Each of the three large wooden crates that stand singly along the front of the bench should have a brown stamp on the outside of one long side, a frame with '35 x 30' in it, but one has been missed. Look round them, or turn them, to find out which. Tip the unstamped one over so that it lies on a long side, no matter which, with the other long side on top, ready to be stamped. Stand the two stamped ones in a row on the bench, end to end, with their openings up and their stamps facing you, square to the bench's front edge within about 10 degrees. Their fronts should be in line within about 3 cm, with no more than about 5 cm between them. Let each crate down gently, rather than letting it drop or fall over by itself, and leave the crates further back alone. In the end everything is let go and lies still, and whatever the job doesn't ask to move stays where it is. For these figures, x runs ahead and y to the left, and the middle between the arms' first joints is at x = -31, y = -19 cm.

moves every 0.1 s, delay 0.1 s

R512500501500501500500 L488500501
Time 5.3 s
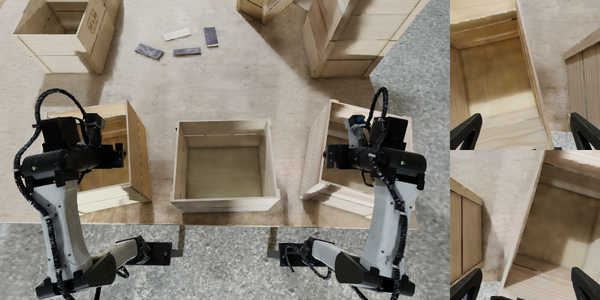C566 R592662319500588547600499501094 L413660319500587550600501499094

R524500501500502500500 L476501503500498500500
R536501503500503500500 L464502504500498501500
R539500505501501500500 L461500506501499501500
R537497506503500500500 L462497508503501501500
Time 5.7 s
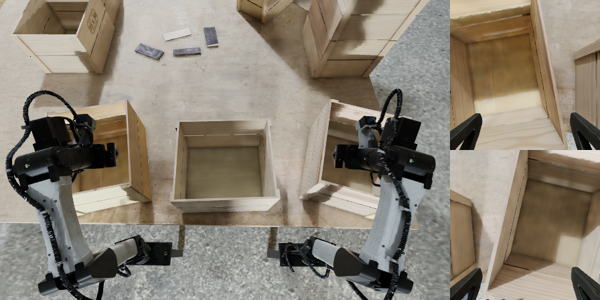C566 R602664319504589545600499494094 L404662318496588547600502505094

R537495507504499499500 L462494510504502501500
R537494508505498499500 L461493511505503501500
R538494510505498499500 L461494511505503502500
R539495511505498498500 L461495511505503502500
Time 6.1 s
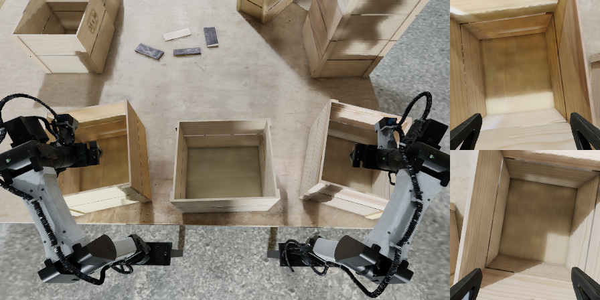C566 R616665318506590544599499488094 L390664320494589546600502509094

R539496511505498498500 L461495511505503502500
R539496511505498498500 L460495511506502502500
R541496510505499498500 L459496511506502502500
R541497511506499498500 L459497511506502502500
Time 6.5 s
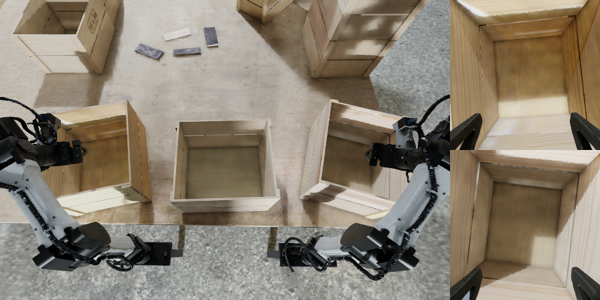C566 R630667319508589544599499484094 L376666321492589546599502512094

R541498510505499498500 L459496511506502503500
R541498510505499498500 L458497511505501503500
R542498511505500498500 L458497511505501503500
R541499510505500498500 L458498511505501503500
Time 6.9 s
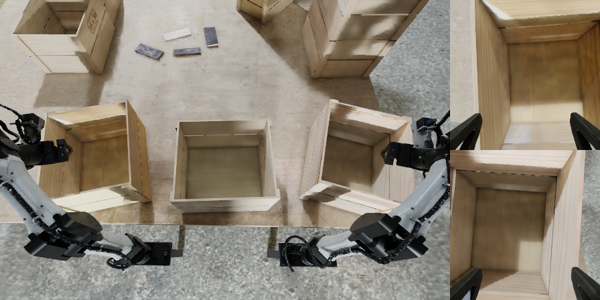C566 R646668321512589545598498479094 L361668323489588546599504516094

R541500510505500498500 L458500509505501502500
R542501509505500498500 L458500509505500502500
R539501509505500498500 L460500509505500502500
R528499508504499498500 L472498507505501502500
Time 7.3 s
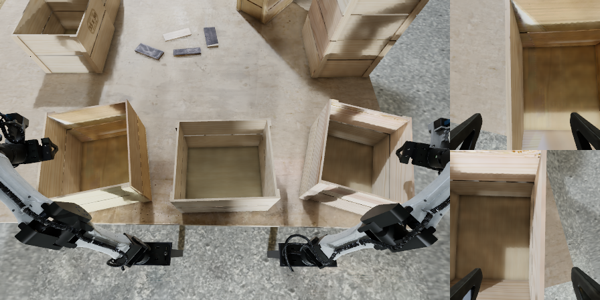C566 R658670321515588546597497475094 L349670325487587547598505519094

R522499508504499498500 L477498507504502502500
R519498508504499498500 L480497506504502502500
R520499507504499498500 L479497506504502502500
R520500507504499499500 L481500504503501500500
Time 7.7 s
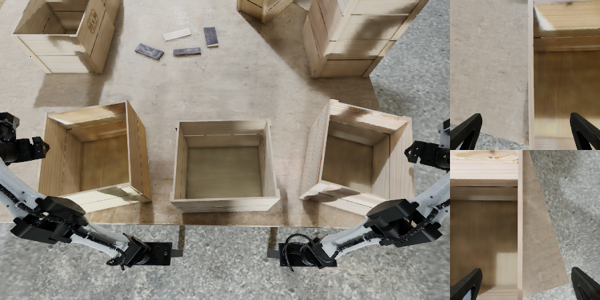C566 R666671322517587546596496472094 L341671326484586548598507520094

R516500507504499499500 L484500503503501500500
R513499507504498499500 L488499503503502500500
R510499506503498499500 L492499501503502499500
R511498506503498499500 L491499502503502499500
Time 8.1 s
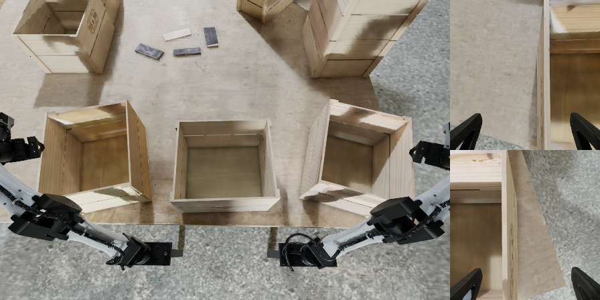C566 R670673323518587546596495471094 L336672327483586548597508521094

R511499506503498500500 L491500501503502499500
R510500505503498500500 L491501501
R505501504502498501500 L495500501
R501501503502498502500 L497498501
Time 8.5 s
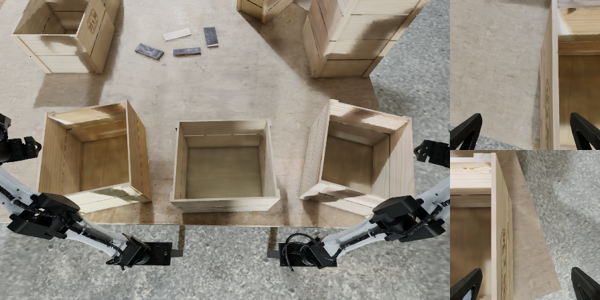C566 R674672323520586547595494470094 L333673327482585549597508522094

R500500503502497501500
R499500503502497502500 L502499499
R499500503502497502500 L502500499501502498500
R499500503502498502500 L502500499501502498500
